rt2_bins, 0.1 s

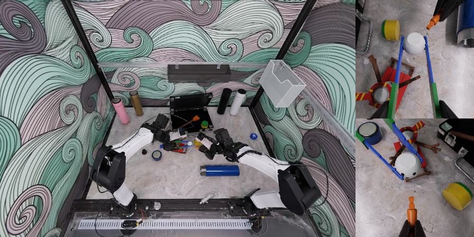R 278 -78 119, 35 61 -71, 85 -52 -3, 8. L 298 65 143, 10 -60 -79, -98 -18 1, 53. Camera -131 56 876, 65 0 -76, 0 -100 -1

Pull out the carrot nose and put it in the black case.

0 127 126 128 128 128 128 255 128 128 128 128 128 128 144
